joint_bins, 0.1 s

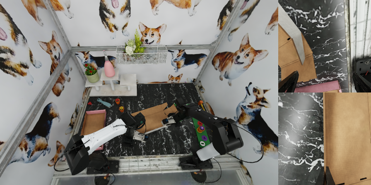R joints 15 89 56 -51 -29 -93, 245 -152 82, -4 50 -87, 94 30 13, 3. L joints -52 81 63 -74 2 51, 133 124 127, -3 0 -100, -97 22 3, 90. Camera -121 78 895, 65 -3 -76, -4 -100 0

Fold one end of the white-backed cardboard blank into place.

141 116 119 132 132 144 0 128 128 128 128 128 128 255
